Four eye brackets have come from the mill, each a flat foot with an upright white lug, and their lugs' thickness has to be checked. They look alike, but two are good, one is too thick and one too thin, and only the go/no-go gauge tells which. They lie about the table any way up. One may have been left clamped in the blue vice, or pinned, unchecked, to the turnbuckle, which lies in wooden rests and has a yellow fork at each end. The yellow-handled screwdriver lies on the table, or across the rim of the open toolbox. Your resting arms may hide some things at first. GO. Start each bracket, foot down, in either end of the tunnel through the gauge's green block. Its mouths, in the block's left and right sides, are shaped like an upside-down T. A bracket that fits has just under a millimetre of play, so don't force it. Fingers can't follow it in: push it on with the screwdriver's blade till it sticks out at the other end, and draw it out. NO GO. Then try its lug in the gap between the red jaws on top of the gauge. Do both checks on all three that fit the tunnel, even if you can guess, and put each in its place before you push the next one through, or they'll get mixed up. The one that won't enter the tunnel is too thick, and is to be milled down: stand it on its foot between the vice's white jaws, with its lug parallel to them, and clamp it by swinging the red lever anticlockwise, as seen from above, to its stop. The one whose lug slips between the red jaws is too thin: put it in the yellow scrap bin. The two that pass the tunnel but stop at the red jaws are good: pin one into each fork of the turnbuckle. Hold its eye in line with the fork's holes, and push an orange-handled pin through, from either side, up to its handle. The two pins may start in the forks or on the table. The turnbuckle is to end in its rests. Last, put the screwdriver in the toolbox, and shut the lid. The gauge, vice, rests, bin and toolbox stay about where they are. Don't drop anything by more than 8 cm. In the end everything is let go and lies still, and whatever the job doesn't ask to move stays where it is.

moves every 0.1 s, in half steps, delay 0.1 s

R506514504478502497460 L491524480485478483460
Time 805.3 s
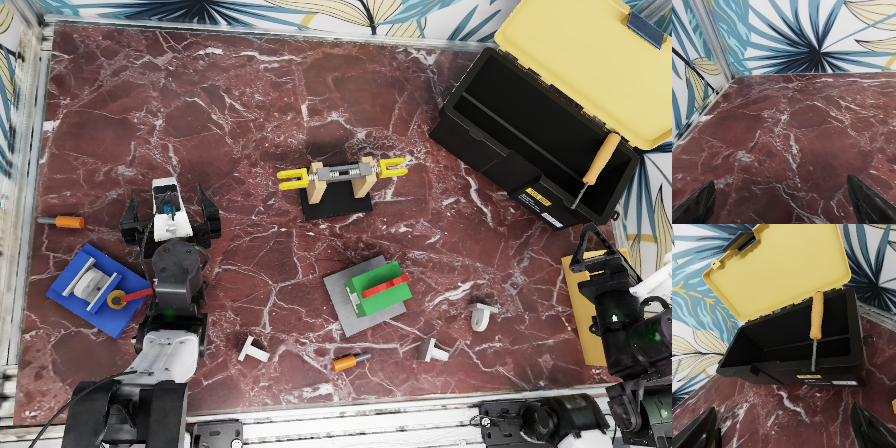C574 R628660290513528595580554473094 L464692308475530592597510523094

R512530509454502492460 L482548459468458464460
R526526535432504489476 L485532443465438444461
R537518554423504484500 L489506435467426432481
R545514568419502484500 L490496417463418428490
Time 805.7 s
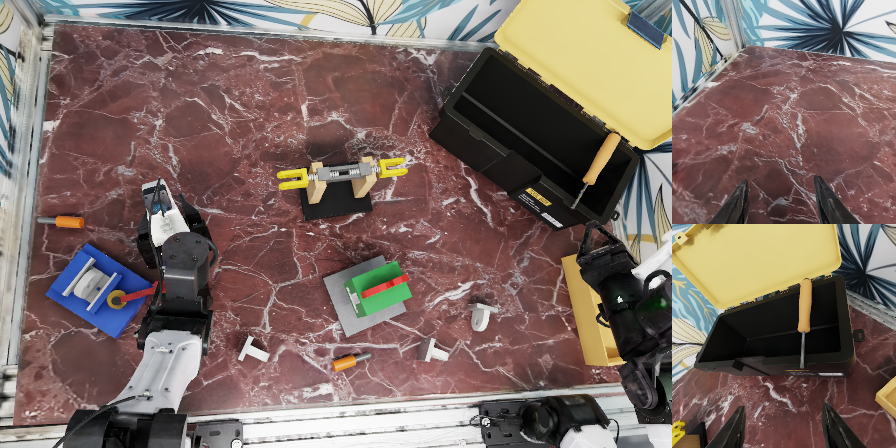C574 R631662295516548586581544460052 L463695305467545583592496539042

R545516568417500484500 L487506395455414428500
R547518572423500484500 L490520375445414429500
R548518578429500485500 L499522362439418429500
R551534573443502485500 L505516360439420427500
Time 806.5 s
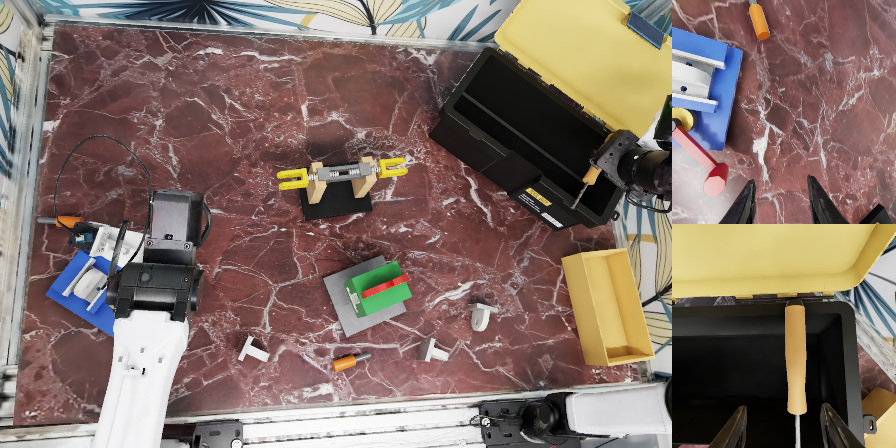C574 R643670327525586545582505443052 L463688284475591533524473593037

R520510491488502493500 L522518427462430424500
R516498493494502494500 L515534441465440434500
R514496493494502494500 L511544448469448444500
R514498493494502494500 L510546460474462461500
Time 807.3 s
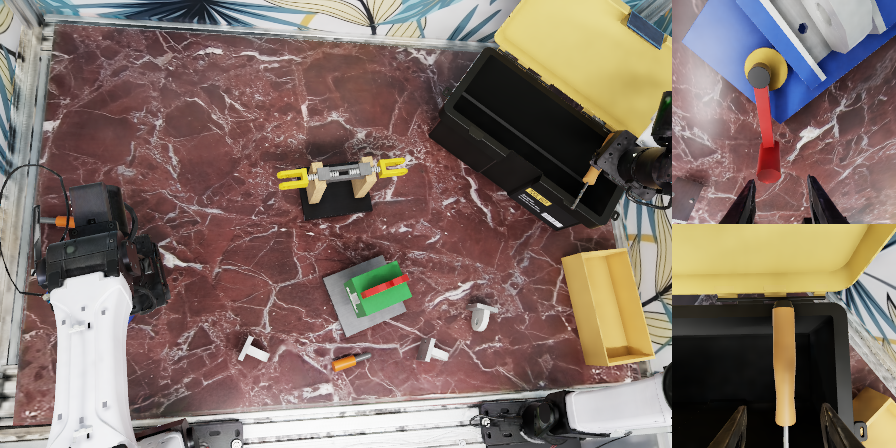C574 R646671326528587541582500443052 L461698273510599508469496595037

L509506482490496496500
L509506480490496496500
L507506480490498496500
L507506480490498496500
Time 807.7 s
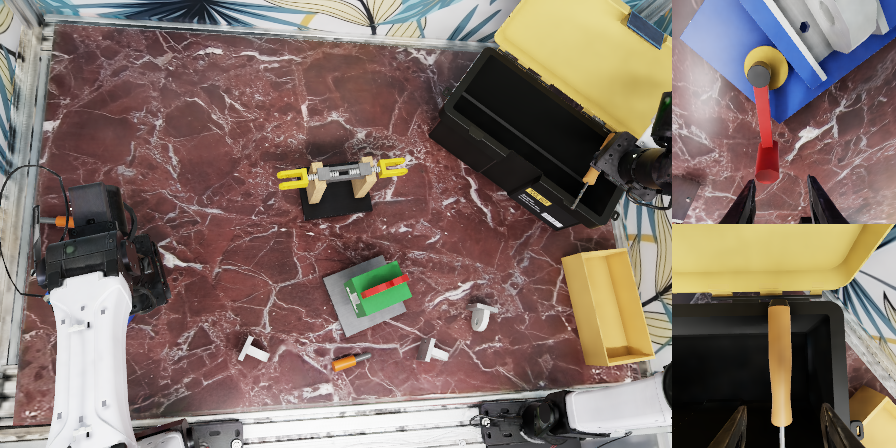C574 R646672326529587539582499442052 L462698274511599508467496594037

L507504482492500496500
L505502484494500498500
L502500490
L500500496
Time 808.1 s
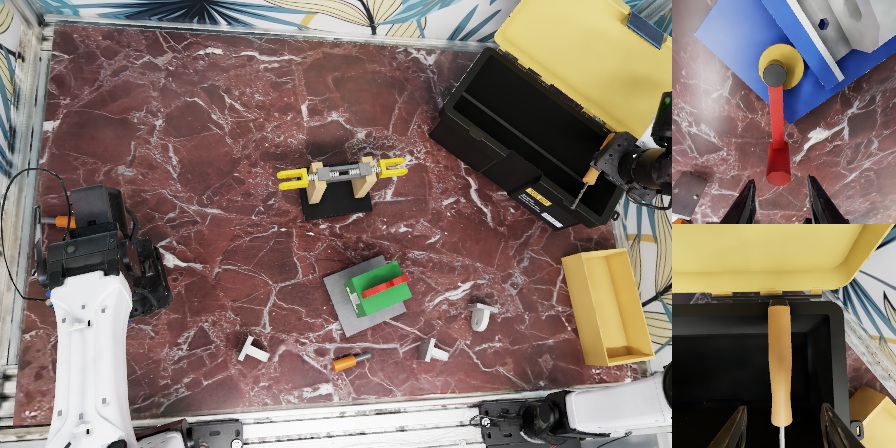C574 R646672326529587539582499442052 L463699272513599505467500594037

hold
hold
hold
R501502516514502493500 L500512502500502498500
R502502532531502483500 L502526504500502496500
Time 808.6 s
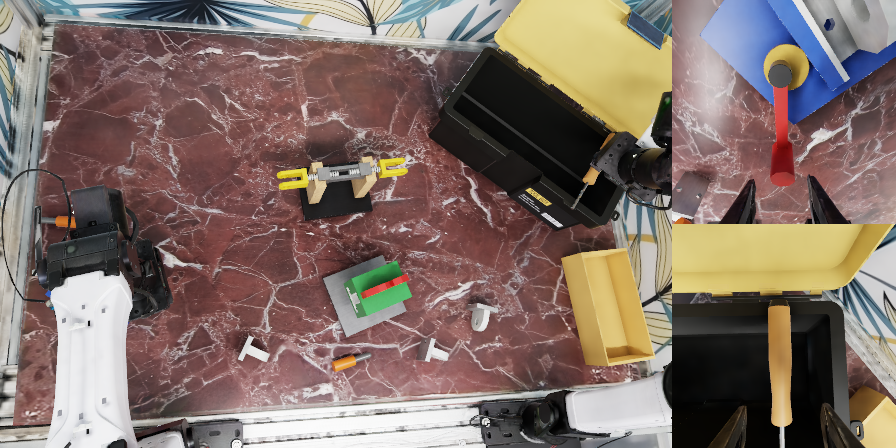C574 R647672326529587540582499442052 L463699271513599504467501594037

R505518526529502483500 L502536504
R503512520525502485500 L502540508
R509498522521502489500 L499526512
R513496521514502493500 L497512516506504500500
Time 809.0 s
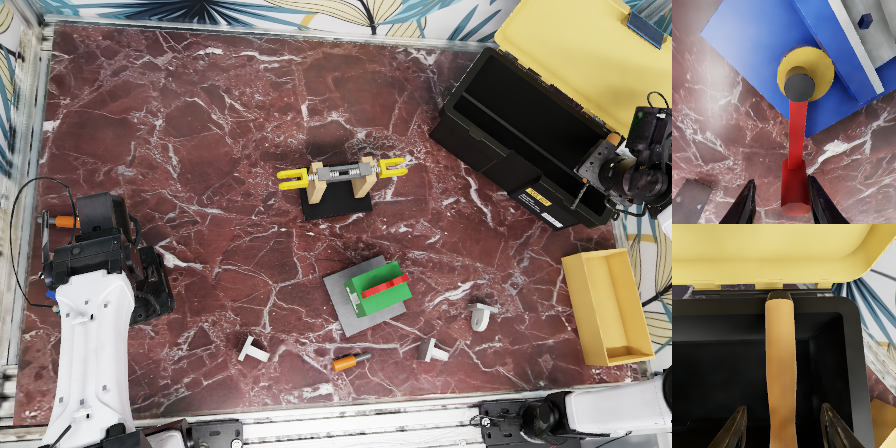C574 R647681327534583543581497442052 L464704269515599501467504594037

R513498521512500495500 L495504518506504500500
R515508519508500496500 L497502516
R511512513 L495500514
R508510506 L495498514506502500500
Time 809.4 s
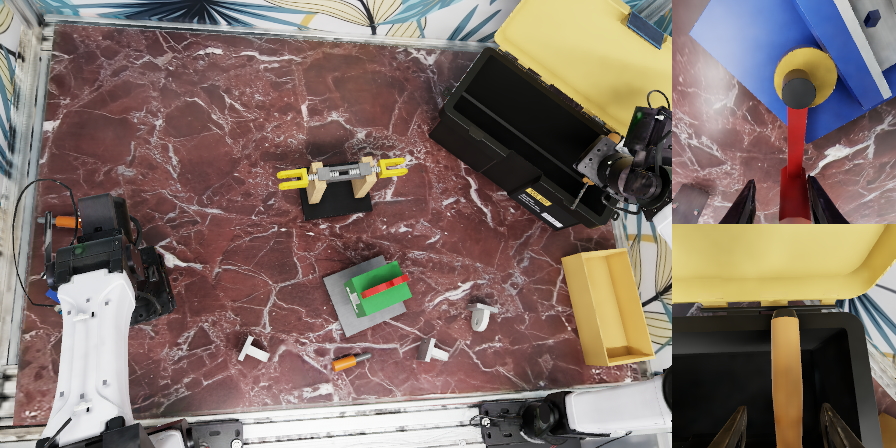C574 R648681331536580548581499442052 L464705269515599501467504594037

R508508502 L497498512
R506506500 L498498510
R506506498 L498498508
R506508498 L500498506
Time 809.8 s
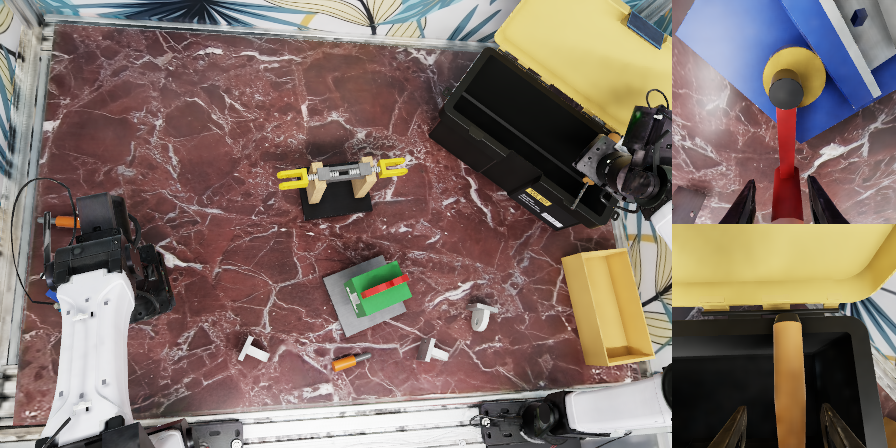C574 R648681331536580548581499442052 L463705271515599503468502595037

R506506498 L500498504
R506502500 L500496504
hold
hold
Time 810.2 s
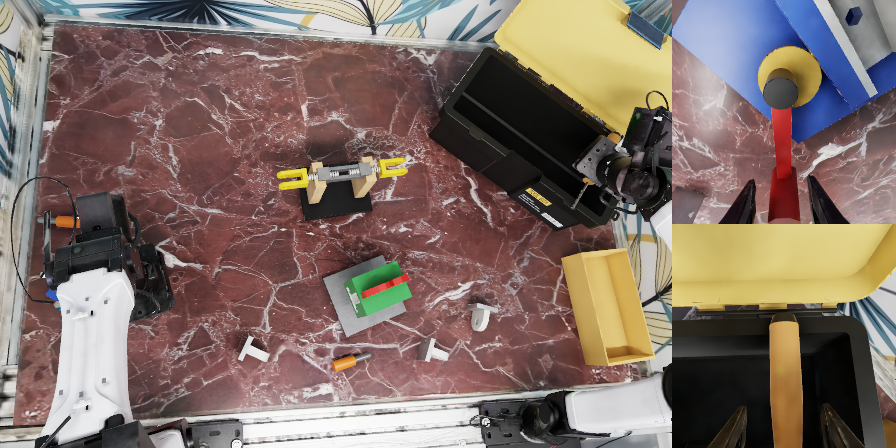C574 R649682331536580548581498442052 L463705271515599503468502595037

hold
hold
hold
R500500500500500500460 L500500498498500500484
R500500500500500500460 L500500498498500500484
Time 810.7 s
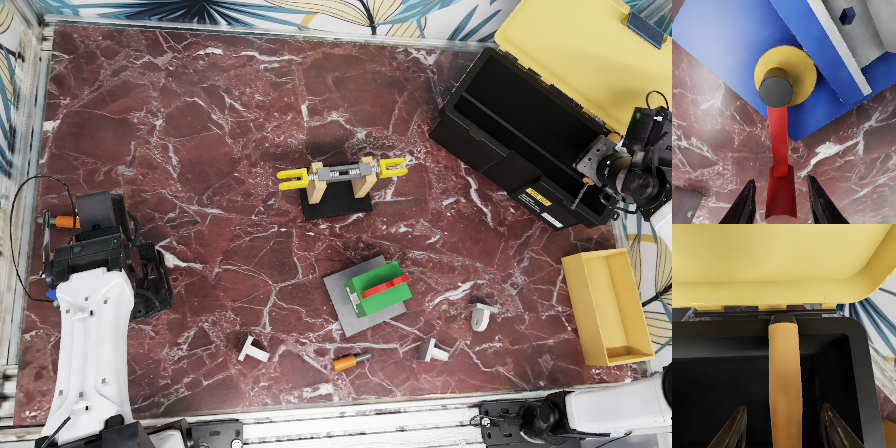C574 R649682331536580548581498442042 L463705271515599504468501595033

R500500500500500500467 L500500498498500500491
R498500500500500500479
R498500500500500500479
R500500500500500500479
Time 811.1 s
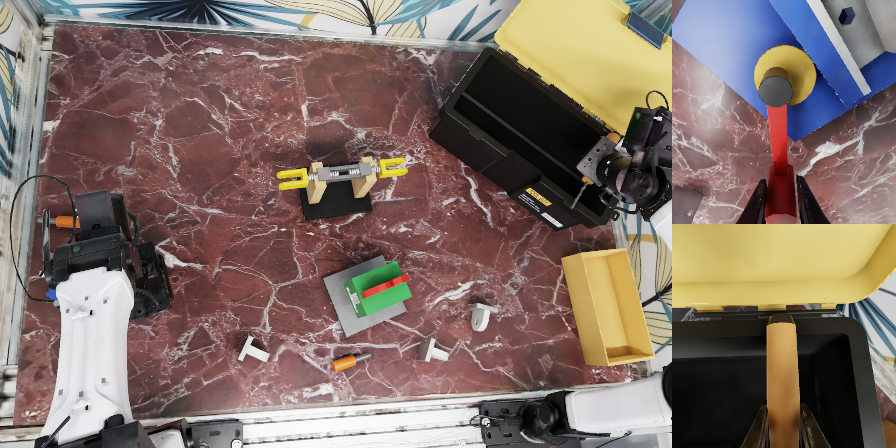C574 R649682331537580548581498442021 L463705271515599503468502595021

L503502488500520500500
L505502478502540500500
L508502468502554500500
L508502460500562500500
R496484492496500500490 L506500452500564500500
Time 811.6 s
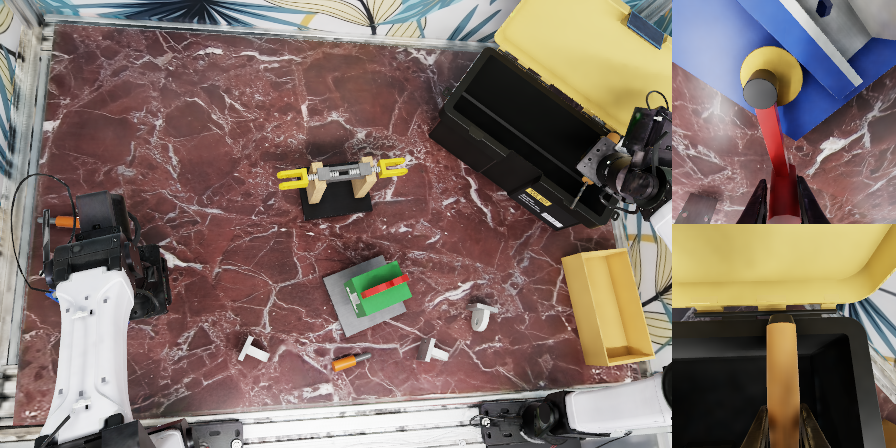C574 R649682331537580548581498442021 L463705271516599502484500599021

R495468484492500500490 L507500446498566500500
R491446478488494501490 L505500444498566500500
R487426475488488501490 L499500444498564500500
R463402472488470501490 L495500444498564500500
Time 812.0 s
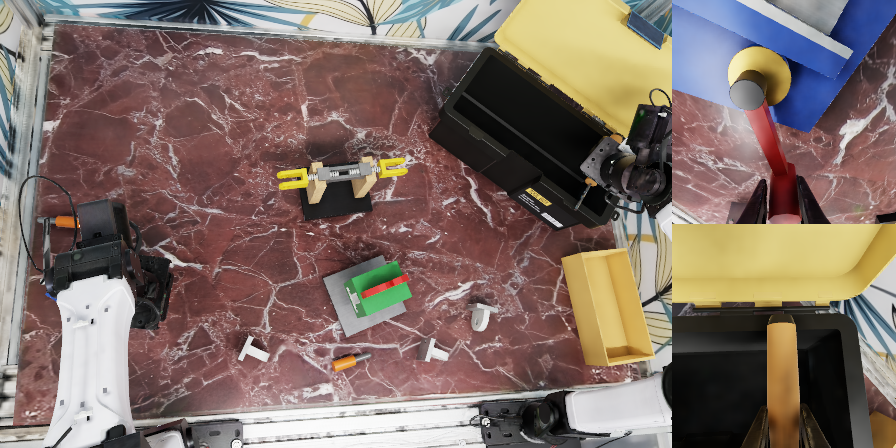C574 R649679330536582545582495442021 L464705266516599499514499599021

R440388467488452503490 L491500443498564500500
R406388463490440506490 L487500445498566502500
R378390462496432506490 L485502445498566504500
R354416457498430506490 L481502447498566504500
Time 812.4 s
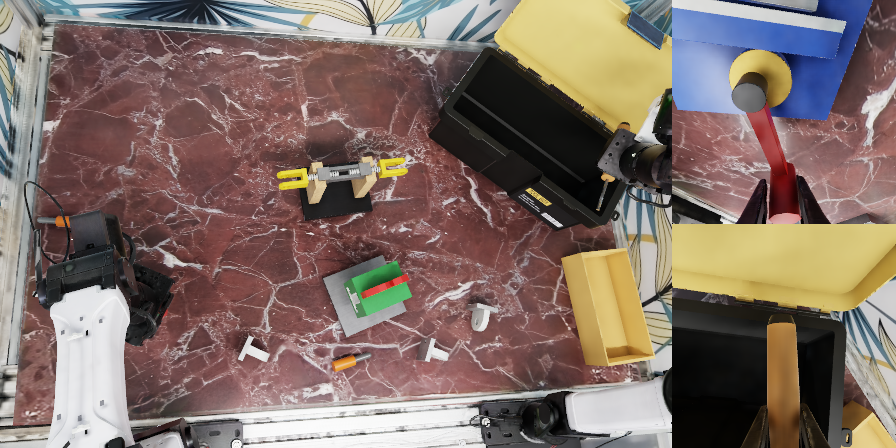C574 R643666327528584546591492459021 L463705261517598495542497591021

R348440455496430504490 L476502449498566504500
R346460450496432506490 L472502453498566504500
R346470449494434506490 L472502455498568506500
R346478447496436506490 L470502458500568506500
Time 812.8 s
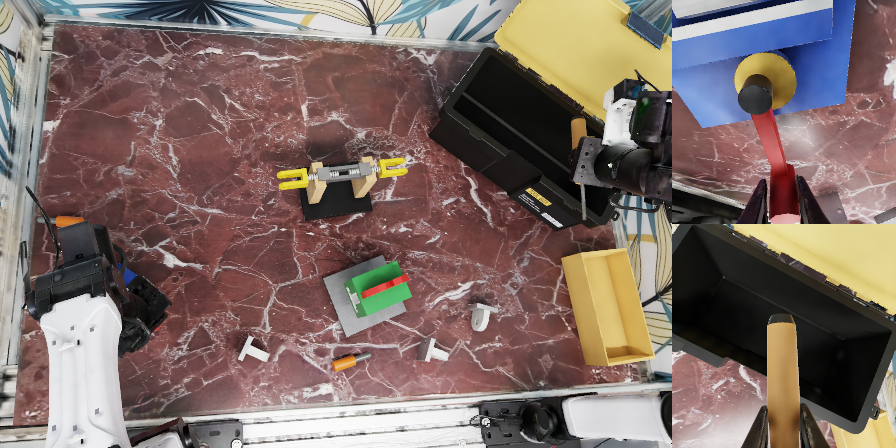C574 R620660322512586549599491492021 L461705256516598491567496574021

R347486443496438506490 L468502460500568506500
R349492443496438506490 L466502464500566506500
R351498441496440506490 L464502466500564506500
R351502443496440508490 L467502472500554506500
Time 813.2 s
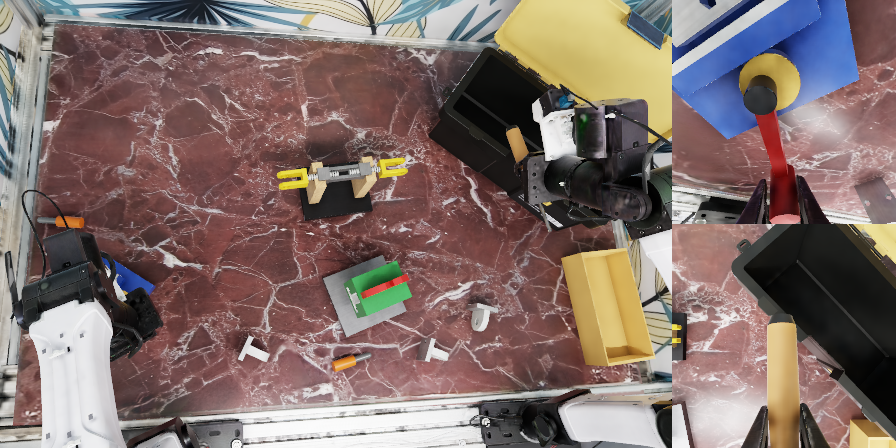C574 R596661316497588547597491524021 L457705252512598487586496551021

R351510443494440508490 L469502476500544506500
R348518449494440506490 L475502483502532506500
R346528452494440506490 L481502485502524506500
R342526456496440508490 L483502487502522506500
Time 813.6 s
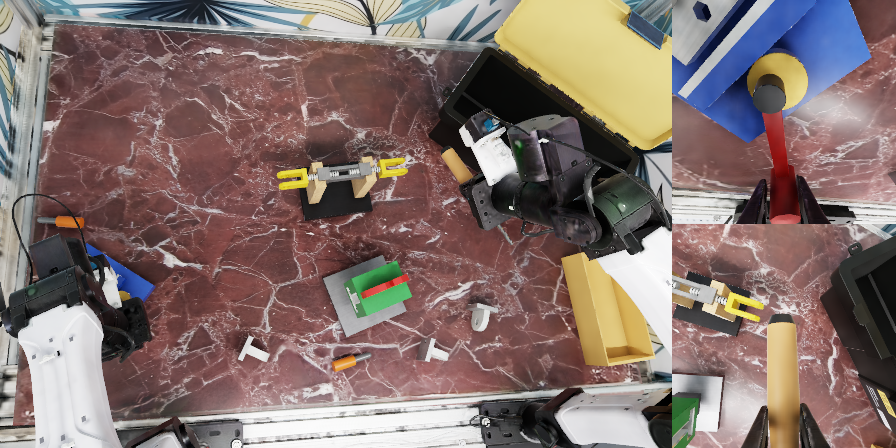C574 R574665307484590540585492552021 L454705250509598485594496534021

R342516458497440512490 L485502489502520506500
R340510460499438514490 L485504489502520506500
R340512458499436516490 L484504491502518506500
R340520454499434516490 L484504491502518506500
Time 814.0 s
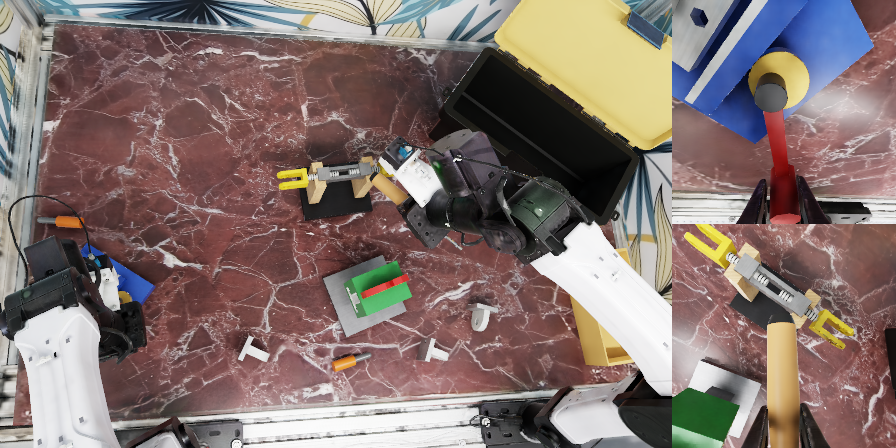C574 R552673301474592530566494575021 L452705249508598485597496525021

R342524450497434516490 L484502491502518504500
R344530450497432516490 L484502491502518504500
R346532449497430518490 L484504493502518504500
R354542449497430518490 L488504493502514506500
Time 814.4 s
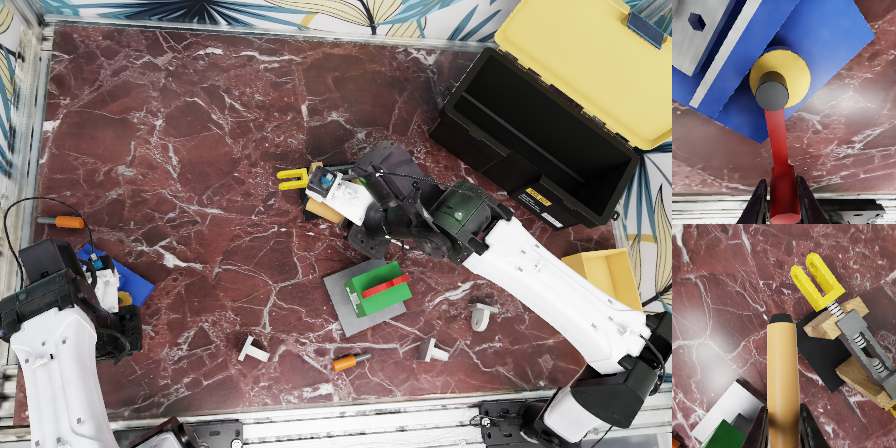C574 R530681296464592519539496592021 L451705248507599484598496518021

R360552447497428518490 L490502496502510506500
R376564454497432518490 L492502496502506506500
R392574459497436520490 L492504496502504506500
R422572466495448518490 L492504496502502506500
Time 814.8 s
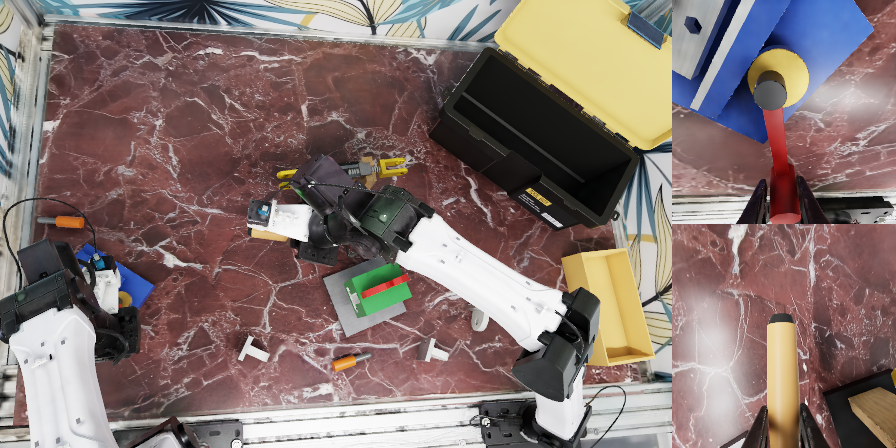C574 R511695291458591505509498600021 L450705248506599484599496514021

R443562473495458518490 L494502496
R459540478495470518490 L496500498
R467524480497478518490
R475524479495484514490
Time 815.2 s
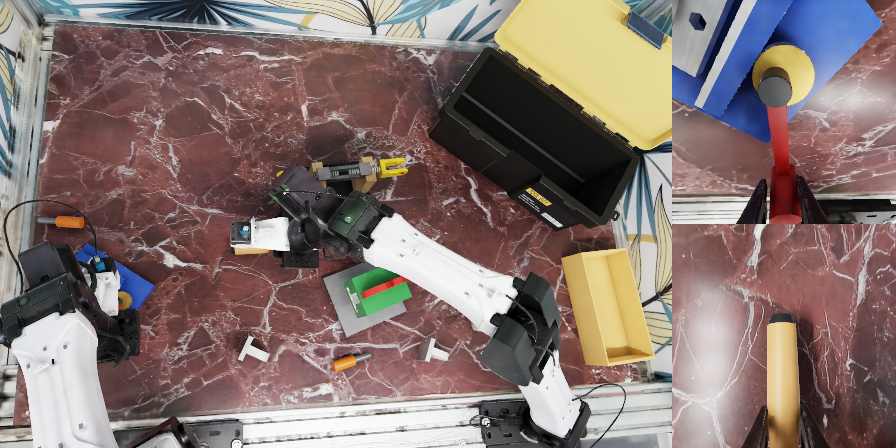C574 R506708290456590498492499600021 L450705248504599485599498513021

R481532479494488510490
R485534479492490508490
R487536477490492508490
R491528478490494506490
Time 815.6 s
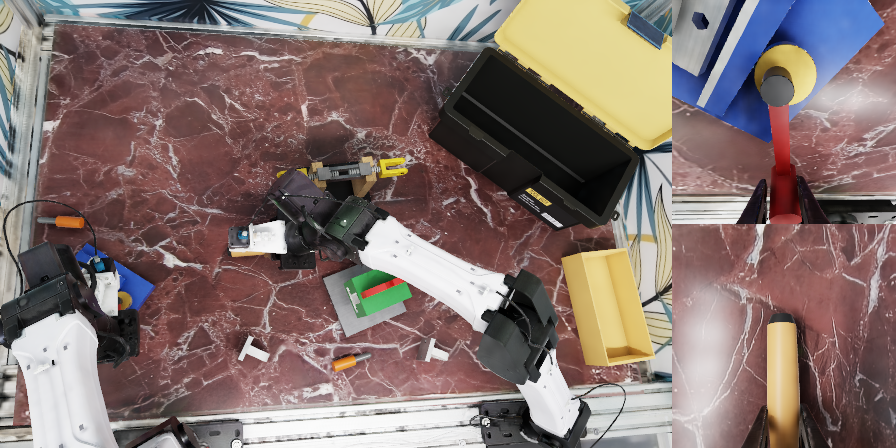C574 R504712290453588498489497599021 L450705248503599485599499513021

R495524476490494502490
R501524476488494499490
R503522474488494497490
R503522474488494497490
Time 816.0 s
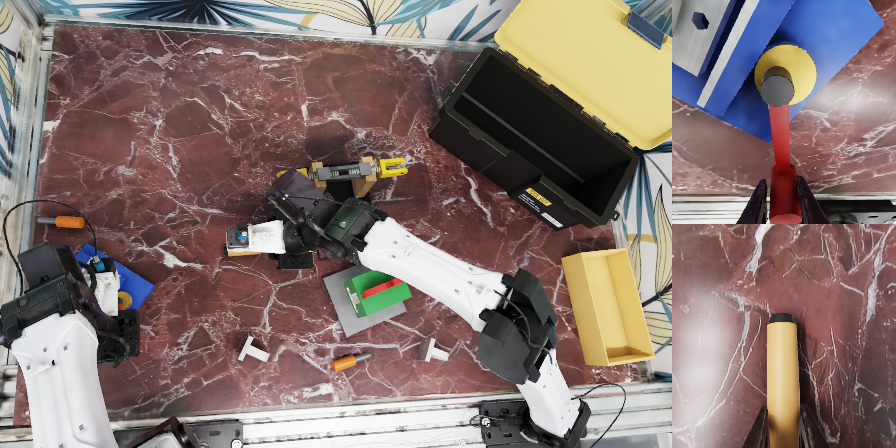C574 R503713290451587498488496599021 L450705248503599485599499513021

R503522474488496497490
R505522474488496495490
R507520478490496496490
R507518480492498496490
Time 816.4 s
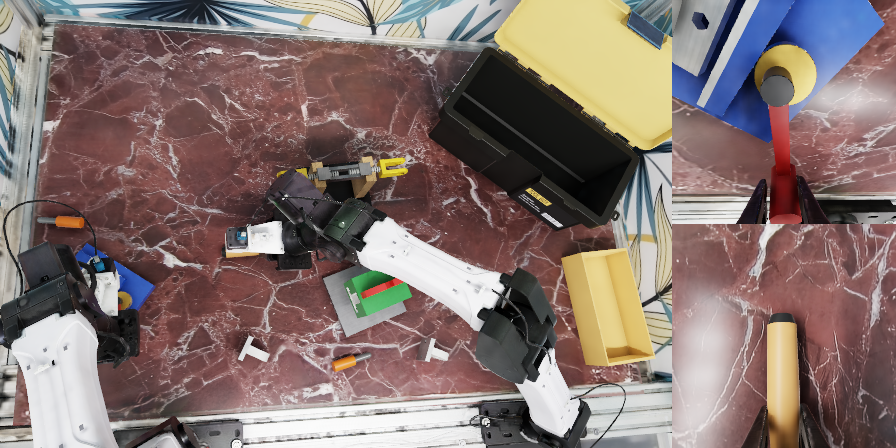C574 R502713289449586496487497599021 L450705248503599485599499513021

R509516484494498494490
R511514487494498494490
R511514488496500492490
R511512488496500492490
